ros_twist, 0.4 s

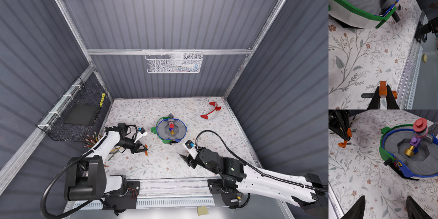R 156 -60 149, 57 62 -54, 74 -68 0, 59. L 191 174 108, -8 -78 -62, -66 -43 62, 7. Camera -59 56 792, 64 -1 -77, -2 -100 -1

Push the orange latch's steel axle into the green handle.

right_twist: {linear: {x: 0.000, y: 0.000, z: 0.000}, angular: {x: 0.00, y: 0.00, z: 0.00}}
right_gripper: {position: 0.060}
left_twist: {linear: {x: 0.052, y: -0.016, z: 0.001}, angular: {x: -0.26, y: -0.55, z: -0.26}}
left_gripper: {position: 0.000}
